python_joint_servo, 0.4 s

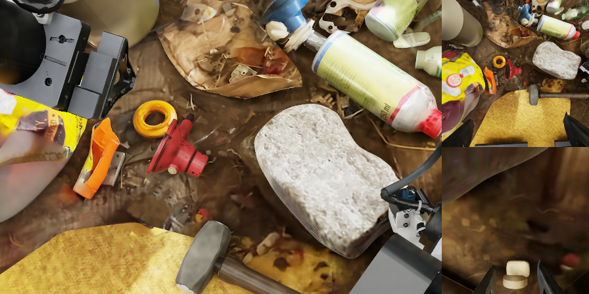R joints -16 107 54 -33 -7 -54, 304 -232 15, 10 10 -99, 63 -78 -1, 42. L joints -16 78 100 -84 -6 -14, 276 111 357, 49 -2 -87, -1 -100 2, 92. Camera 55 -174 781, 40 28 -87, 41 -90 -10
right.servo_j([-0.272, 1.872, 0.942, -0.576, -0.120, -0.937])
right.gripper.move(0.042)
left.servo_j([-0.284, 1.358, 1.743, -1.468, -0.106, -0.238])
left.gripper.move(0.092)

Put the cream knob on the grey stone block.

right.servo_j([-0.271, 1.876, 0.944, -0.578, -0.115, -0.936])
right.gripper.move(0.037)
